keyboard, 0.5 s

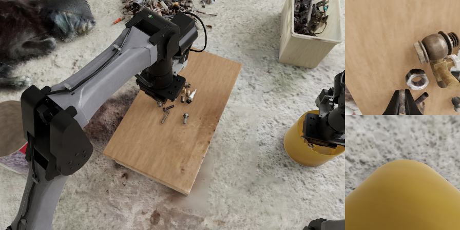R 375 675 269, 2 100 9, 97 0 -26, 21. L -31 594 353, 1 100 2, 87 0 -49, 9. Camera 723, -1 89 46, 100 1 0

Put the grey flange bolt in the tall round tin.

R> d1 r32 w4 q2 x1 L> r15 i2 l1 x5
